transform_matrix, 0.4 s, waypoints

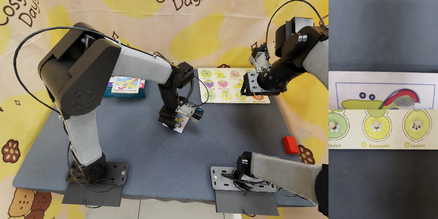R 252 -267 158, 33 2 -94, 6 -100 0, 46. L 214 -24 17, -14 -21 -97, -91 41 4, 81. Camera -88 3 558, 54 4 -84, 5 -100 -1
right matrix: 0.941 0.057 0.332 0.252 0.055 -0.998 0.016 -0.267 0.333 0.003 -0.943 0.158; gripper: 0.046
left matrix: -0.392 -0.910 -0.139 0.214 -0.887 0.413 -0.206 -0.024 0.245 0.042 -0.969 0.017; gripper: 0.081

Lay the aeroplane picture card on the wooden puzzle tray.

right matrix: 0.941 0.058 0.332 0.252 0.055 -0.998 0.017 -0.267 0.333 0.002 -0.943 0.158
left matrix: -0.320 -0.944 -0.076 0.237 -0.913 0.329 -0.243 -0.006 0.255 -0.008 -0.967 0.096; gripper: 0.077
